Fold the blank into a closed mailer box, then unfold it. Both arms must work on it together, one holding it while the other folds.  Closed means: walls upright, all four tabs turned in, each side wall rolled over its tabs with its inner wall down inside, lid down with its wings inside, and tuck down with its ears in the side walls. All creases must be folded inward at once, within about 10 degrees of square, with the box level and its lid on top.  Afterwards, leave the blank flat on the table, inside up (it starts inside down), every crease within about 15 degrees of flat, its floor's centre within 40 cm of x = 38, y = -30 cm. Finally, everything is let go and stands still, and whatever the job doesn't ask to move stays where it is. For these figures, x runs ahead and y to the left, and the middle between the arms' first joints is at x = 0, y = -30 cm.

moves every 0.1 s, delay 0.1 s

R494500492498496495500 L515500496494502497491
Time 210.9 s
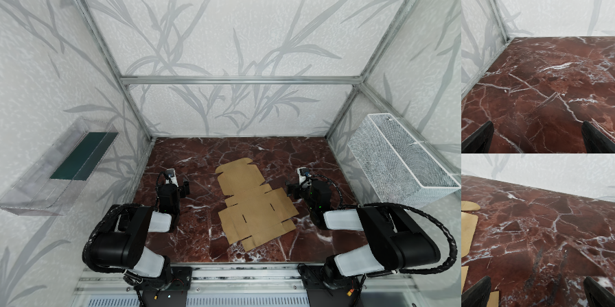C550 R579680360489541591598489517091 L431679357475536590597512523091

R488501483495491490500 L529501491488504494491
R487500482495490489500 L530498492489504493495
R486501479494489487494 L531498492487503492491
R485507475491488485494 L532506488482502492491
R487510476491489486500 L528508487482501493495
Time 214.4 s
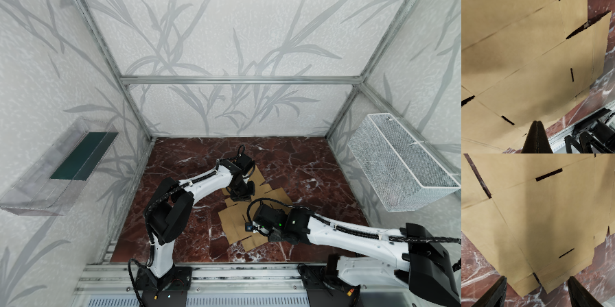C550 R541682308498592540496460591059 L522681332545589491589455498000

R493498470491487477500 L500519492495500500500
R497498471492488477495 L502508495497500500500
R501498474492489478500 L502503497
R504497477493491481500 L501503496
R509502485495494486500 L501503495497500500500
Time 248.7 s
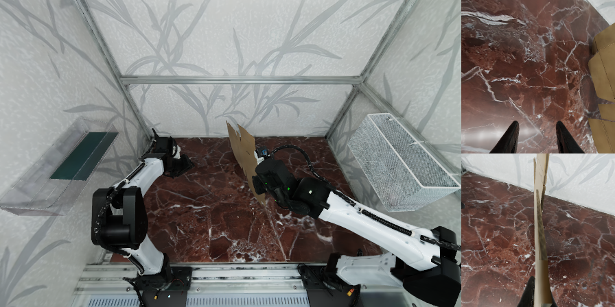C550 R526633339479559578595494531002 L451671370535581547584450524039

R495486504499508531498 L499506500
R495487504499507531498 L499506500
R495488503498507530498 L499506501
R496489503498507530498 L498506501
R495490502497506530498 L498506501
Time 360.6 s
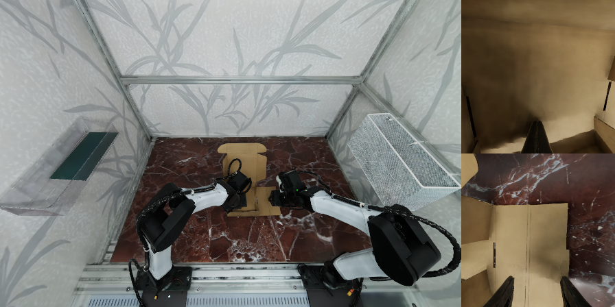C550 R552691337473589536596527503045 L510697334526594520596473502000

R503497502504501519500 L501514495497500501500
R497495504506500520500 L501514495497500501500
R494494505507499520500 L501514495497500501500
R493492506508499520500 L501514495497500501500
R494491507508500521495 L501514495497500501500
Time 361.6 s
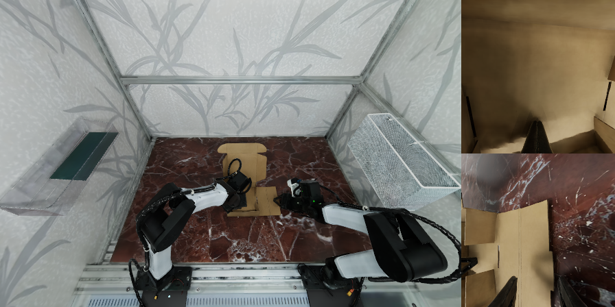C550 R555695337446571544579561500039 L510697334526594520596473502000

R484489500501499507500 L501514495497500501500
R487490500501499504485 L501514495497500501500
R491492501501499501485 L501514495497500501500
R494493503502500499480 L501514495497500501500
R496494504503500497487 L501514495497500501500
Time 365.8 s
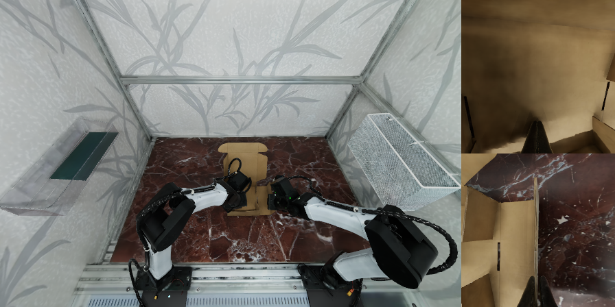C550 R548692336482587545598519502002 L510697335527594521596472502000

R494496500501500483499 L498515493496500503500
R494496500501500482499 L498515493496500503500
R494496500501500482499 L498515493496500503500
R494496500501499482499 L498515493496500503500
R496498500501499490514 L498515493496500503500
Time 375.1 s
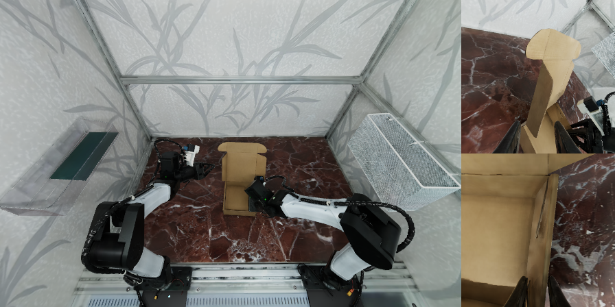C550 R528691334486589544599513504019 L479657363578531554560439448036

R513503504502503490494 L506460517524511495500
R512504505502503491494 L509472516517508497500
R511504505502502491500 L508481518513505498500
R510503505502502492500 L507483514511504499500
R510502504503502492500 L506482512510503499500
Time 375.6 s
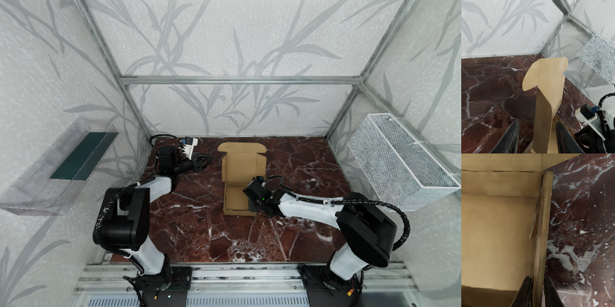C550 R530692334492590544600507503011 L478651371585516551550446433039

R510502505503502493500 L506481512510503499500
R510503505503502493500 L506482513510503499500
R510503505502502493500 L506485512509502499500
R510503505502502492500 L507485511509502499500
R510503505502502492500 L507484511509502499500
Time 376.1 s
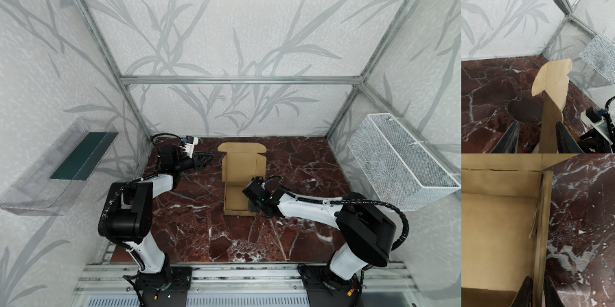C550 R530693334493589544600506504011 L478653375585515551550447432039

R510503505502502493500 L507483512509502499500
R510502504502502493500 L506481510509502499500
R510502504502502494500 L506481507509502499500
R509502504502502494500 L506480505509502499500
R509502505502502494500 L506480505508502499500
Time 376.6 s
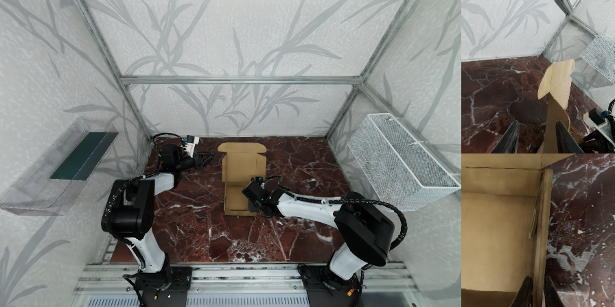C550 R530693334495590544600504504011 L479654376585515551550447431039

R509502505502502494500 L506481505508502499500
R509502505502502494500 L506481505508502499500
R509502505502502494500 L506481505508502499500
R509502505502502494500 L506481505508502499500
R508501504502502495500 L506481505508502499500
R506500503502502496500 L505484504507502499500
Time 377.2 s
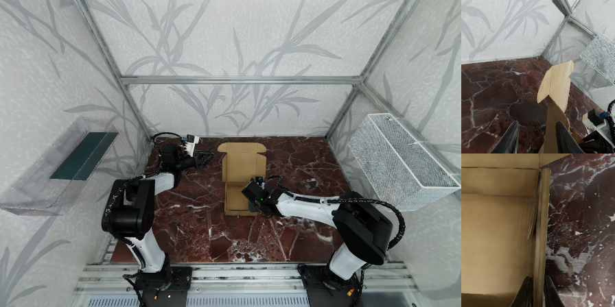C550 R531693335497589545600502503010 L479652377585513551550448430039

R504499502 L503490502504502500500
R502499501 L501496500
hold
hold
hold
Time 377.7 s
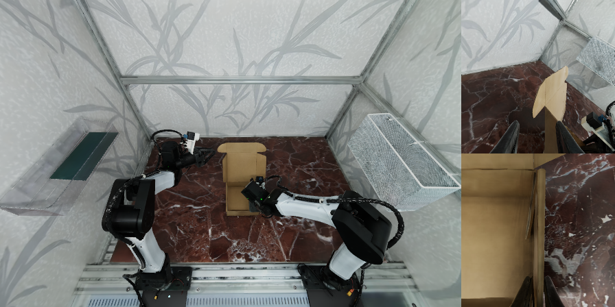C550 R532693335500589546600499502010 L480649378586510550548452427039

hold
hold
hold
hold
hold
hold
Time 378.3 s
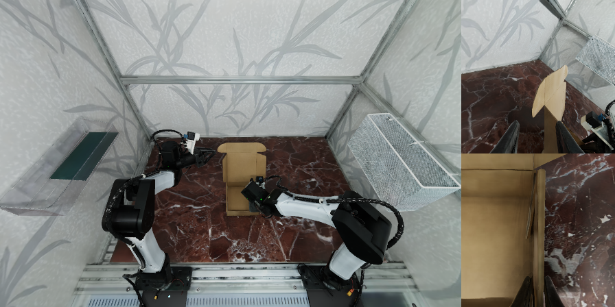C550 R532693335501589546600498502010 L480649378586511549548451427039

hold
hold
R500500500500500501495
R500500500500499502495
R500500500500499503500
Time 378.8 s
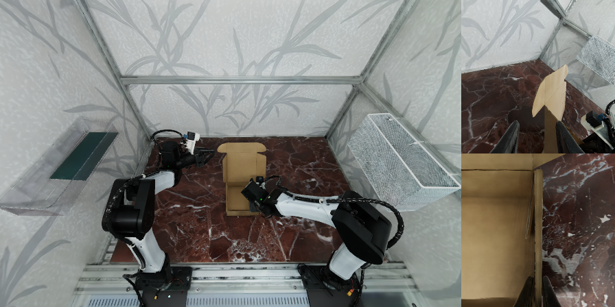C550 R532693335501589546600498501005 L480649378586511549548451427039

R500500500500499504500
R500501500500499505495
R499500499500499506495
R498500498499499506511
R498499498499499506511
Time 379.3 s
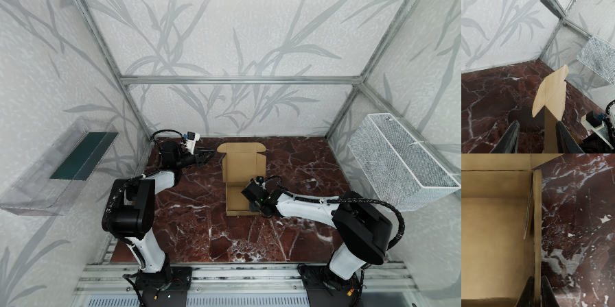C550 R532693335500588547600499501005 L480649378586511549548451427039

R498498498499499505524
R499497498499499504516
R499495511500499504508
R499495520500499503500
R499494526500499503500
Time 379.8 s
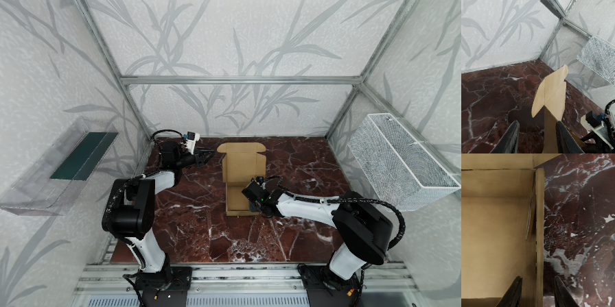C550 R532693336498589546600501501029 L480649378586511549548451427039

R497497519499498503500
R497500514498497502500
R497501511498497502500
R497500513499497502500
R499500512499498502500
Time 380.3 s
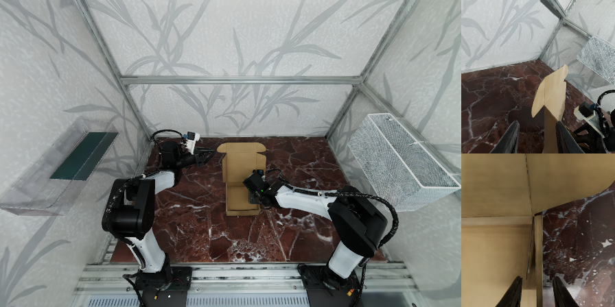C550 R532692343497588547600503500029 L480649378586511549548451427039

R499500511499498501500
R498500511499498502500
R498500510498497502500
R499501508498498502500
R499501505498498501493
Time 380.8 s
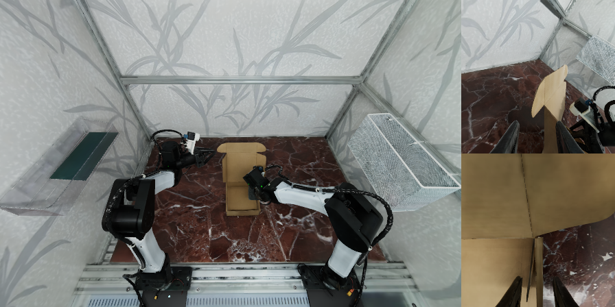C550 R532691348497588547600503500029 L480649378586511549548451427039

R499501502498498501493
R500502500498498501489
R500502500498498501492
R500502500498498501489
R500502499498498501493
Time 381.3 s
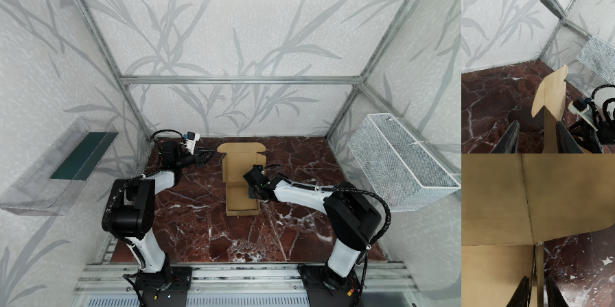C550 R531691349497588547600503501013 L480649378586511549548451427039

R500502500498498501488
R501502500499498502492
R500502500499498502495
R500502500499498502495
R500502500499498502495
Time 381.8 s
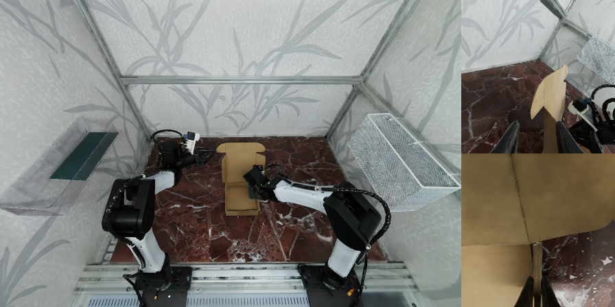C550 R532691349497588547600502501005 L480649378586511549548451427039

hold
hold
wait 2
R500502499
R501502498
R501501497
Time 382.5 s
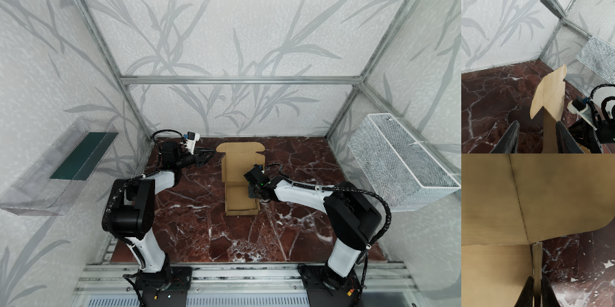C550 R531691350496588547600504502005 L480649378586511549548451427039

R501502497
R500501498499500499495
R499501498499500497495
R499500499500500495495
R498500500500500494495
R500500501500501494514
R500500500500501495511
R501500499500501496508
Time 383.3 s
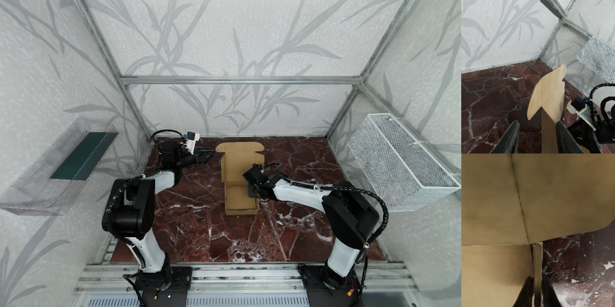C550 R531692350497589546600502502012 L480649378586511549548451427039

R500498500501501496500
R500497501501501497500
R499497501501501497500
R499497501502501497516
R499497501502501497516
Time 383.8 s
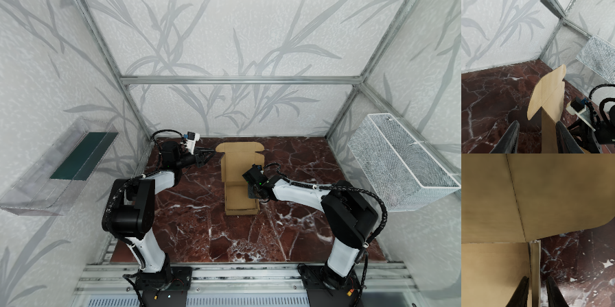C550 R532692350498589545600501502019 L480649378586511549548451427039

R499497501502501498509
R499497501
R499497501
R499497501
R499487499
R499477497
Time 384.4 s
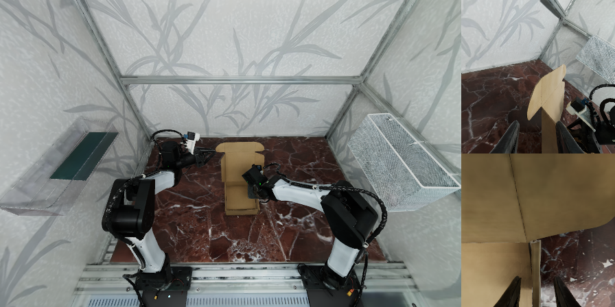C550 R531692350499589546600500502031 L480649378586511549548452427039

R500468495
R501461493
R506462494501501507500
R510467495500500514500
R514474494498500520500
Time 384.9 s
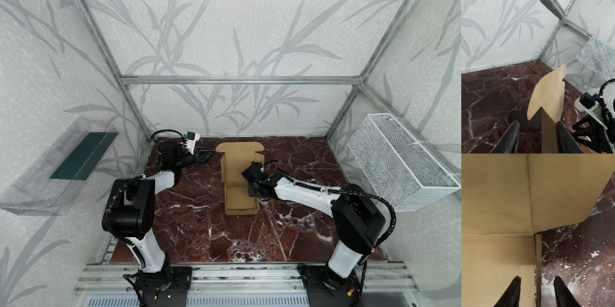C550 R531683348498589546600501503031 L480649378586511549548452427039

R516481494497499523500
R510482495497497525500
R504481495498495527500
R501478496499495528500
R501477496499494528500
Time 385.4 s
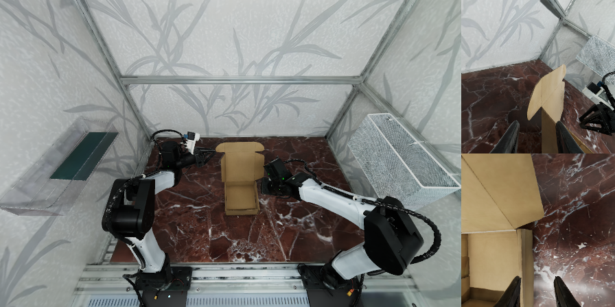C550 R540678346477587543596526498031 L480649378586511549548452427039

R500476496500494528500
R500476495500494529500
R497472502507490525505
R494467511515486521505
R492462519522483517500
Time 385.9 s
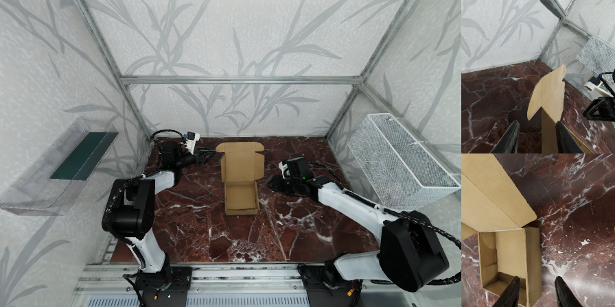C550 R545673346452578541585553498034 L480649378586511549548452427039

R493461522525482515500
R494459522527482514500
R495460522527482514500
R495461521527482514500
R495464521527482513500
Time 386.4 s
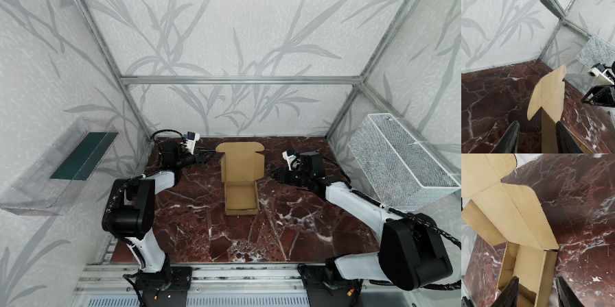C550 R546662356435557550574563525036 L480649378586511549548452427039

R495465520527481513500
R495463520528481513500
R496459521529481513500
R496454521530482513500
R497450521532482513500
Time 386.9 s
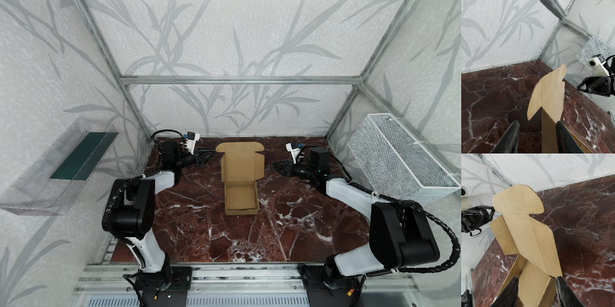C550 R547655365421534550559563550036 L480649378586511549548452427039

R498450520532482513500
R496465519525486509500
R494478516517490506500
R493488512511493503500
R495490507508495502500
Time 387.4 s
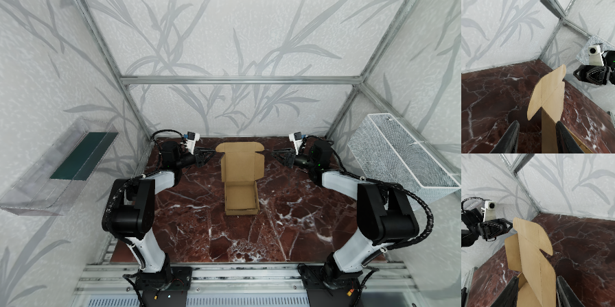C550 R546647374412513545545554571036 L480649378586511549548452427039

R496492506506496502500
R496493506505496502500
R495495507505496501500
R495496506504496501500
R495496505504497501500
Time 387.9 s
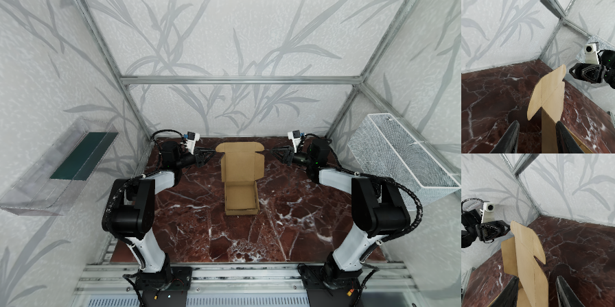C550 R546648378411511545544552573036 L480649378586511549548452427039

R494496505504497501500
R494496505504497501500
R495495503504497501500
R496494501503497501500
R496493500503497501500
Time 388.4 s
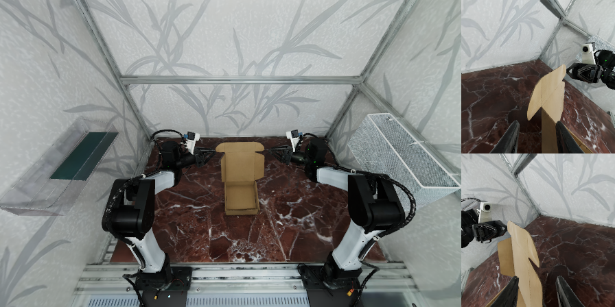C550 R545649380411511544543552574036 L480649378586511549548452427039

R496492500503497501500
R497493499503497501500
R497494499503497501500
R496494499503497501500
R496494499503497501500
R497494499503497501500
R497494498503497501500
R496494498503497501500
R496494498503497501500
R497495498502497501500
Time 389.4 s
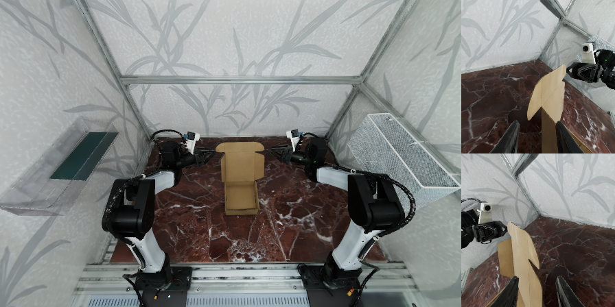C550 R545648380411511545543551574036 L480649378586511549548452427039

R497495498502497501500
R496495498502497501500
R496495498502497501500
R497495498502497501500
R497495498502497501500
R496495498503497501500
R496495498503497501500
R496495498503497501500
R496495498502497501500
R497496498502497501500
R497496498502497500500
R497496499502497500500
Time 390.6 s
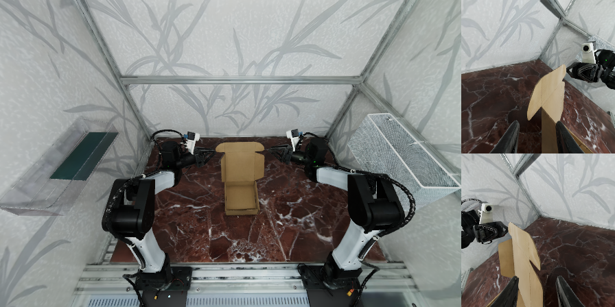C550 R545648380411510544543551575036 L480649378586511549548452427039

R497496499
R498497499
R498498498
R498498498
R495498499502498500500 L501501504501500499500
R492499500503498500500 L501502508501499498500
R486500503503498500500 L508504511
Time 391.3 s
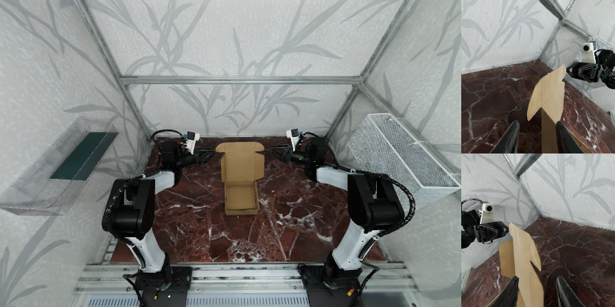C550 R545648380411510544542551575036 L480649378586511549548452427039

R481502506503498500500 L514508513
R479501509503499500500 L520509513
R479500510 L521509513
R486497507503501500489 L514507509499499500486
R493494504503502500489 L507506505499499500486
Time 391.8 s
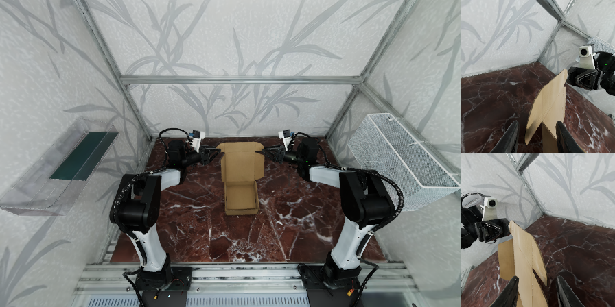C550 R537650381409510541540550577036 L486649381587509549547452426039

R498492501503502500481 L503504502499499500479
R499492500502501500487 L502503500499499500487
R498491497502500500480 L503503499499499500480
R497490496502500500486 L504502497500499500487
R496490494503506497500 L504501497500493504500
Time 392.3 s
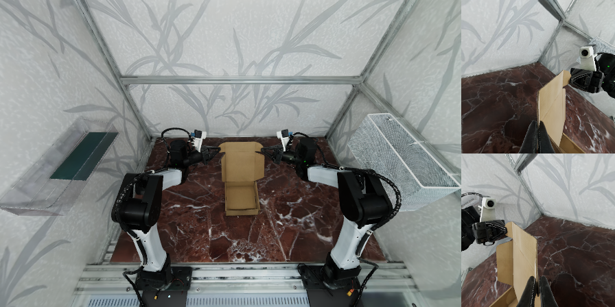C550 R536651382410510542541549576002 L487650382586509550547452427002

R496489494502512493500 L505501495499488508500
R496489493501517490500 L506500493499483511500
R496489493501520488500 L506500493499480513500
R496492494500521488499 L505503494498479514499
R496495494499521488499 L505508495497479514499
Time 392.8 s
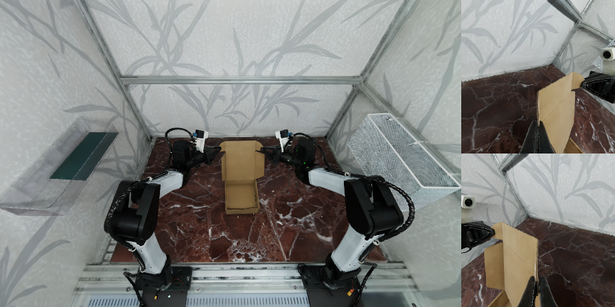C550 R535649382418516555556542571001 L488648381577515562562457434001

R495497494499521488499 L504509495496479514499
R495496493499521488499 L504509494496479514499
R496495493499520488499 L504508494496479514499
R496494493500520489499 L504507493497479513499
R496494493500520489499 L504507493497479513499
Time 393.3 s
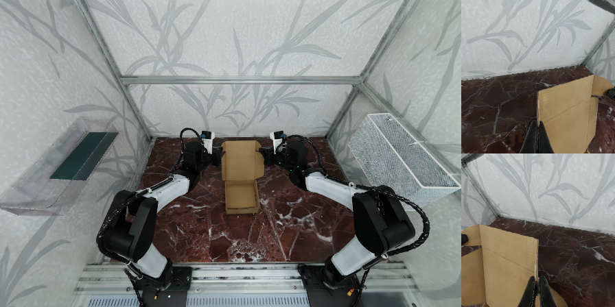C550 R534649381443530576582528550001 L490647381551528581585472456001

R497493493500521489499 L503506494497479513499
R497491495501521489499 L503504496497479513499
R497487496502521489499 L502500497498479513499
R498486497502521489499 L502499498498478513499
R498487498502521489499 L501501499498478513499
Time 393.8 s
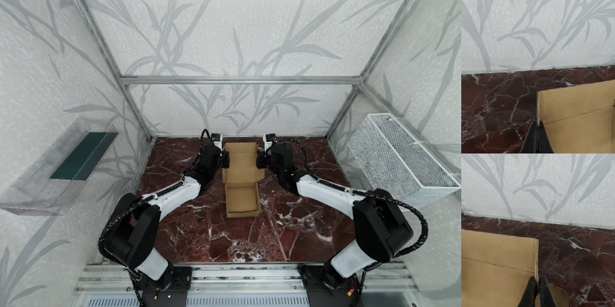C550 R532650379471538588596512526001 L492648379523536590597487480001

R497491499502521489499 L501505500498477513499
R497496499501521489499 L500509499497477513499
R499498499501515493499 L498510499497483509499
R501497499501509496499 L497509498497489505499
R501496499501504499499 L496508498498494502499
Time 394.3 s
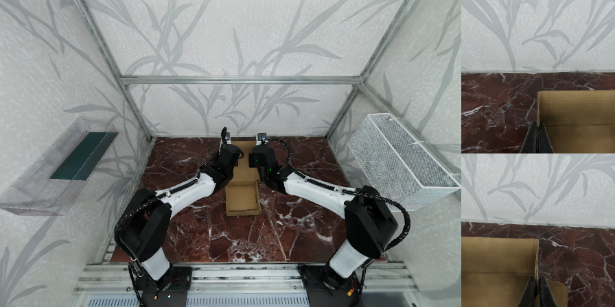C550 R530648379497540592600498505001 L494647379497537593600503503001

R501494500502503500499 L497507499498496501499
R501494501502503501499 L497506500498496501499
R501494501502503501499 L497506500498497501499
R501494501502503501499 L497506501498497501499
R501494501502503501499 L497506501498497500499
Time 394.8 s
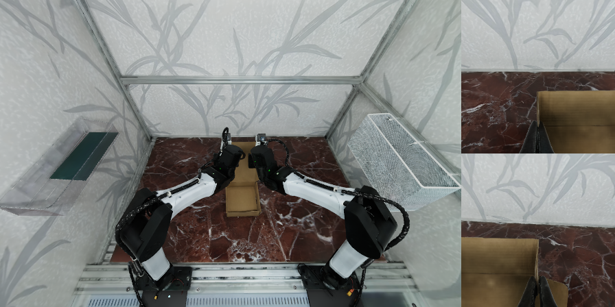C550 R530648378498540592600497504001 L494647378495537593600503504001

R501494502502502501499 L497506501498497500499
R501494502502502501499 L497506501498497500499
R501495502 L498506501498497500499
R501494502 L498506501499497500499
R501495502 L498506501499497500499
R502495502 L497506501499497500499
R501495502 L497506501499497500499
R501495502 L497506501499497500499
R501495502 L497506501499497500499
R501495502 L497506501499497500499
R501494502 L497506501499497500499
R502494502502502501499 L498505501
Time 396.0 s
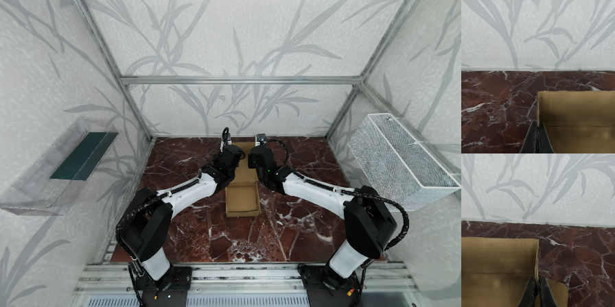C550 R530648378498540592600496504001 L494648379494538592600503505001

R502493502502502502499 L498503500
R502493503502502502499 L498502500
R503493503502502502499 L498501500
R502493503502502502499 L498502500
R502493503502502502499 L498501500
R502494502502501502514 L499501500499500500514
R502495502502499503511 L499501500499502500511
R501496502502498503520 L500501499499503500520
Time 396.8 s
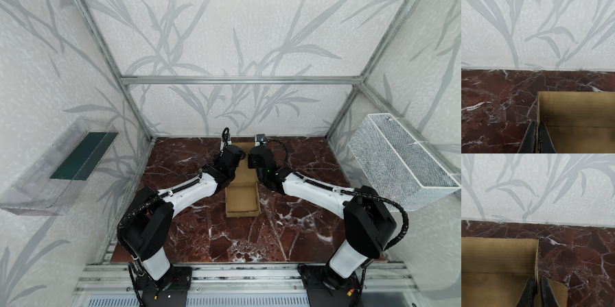C550 R530648378499540592600496504004 L493648379493538592600503506004

R500498501501496503511 L502501499499505500511
R500497490500494503506 L502498490499507499506
R501495481500493503500 L501494481500508499500
R503490473500493503500 L500490473500508499500
R502480471501493504500 L501483469501507498500
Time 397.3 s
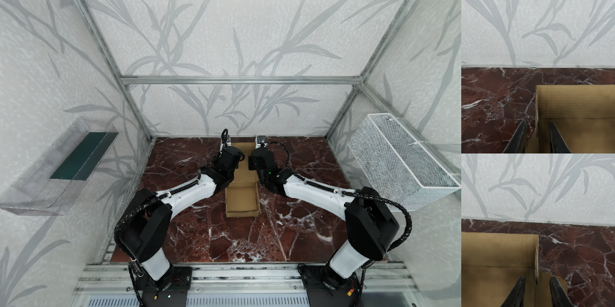C550 R530649377496540592600497505023 L494649377496540592600501503023

R505482471498490508505 L501491468498507497505
R511491472494486511505 L500506466494507496505
R516508477494482513505 L496524468494508497506
R517518484495478515500 L495534470496510497500
R511523487497475516500 L497536472500511496505
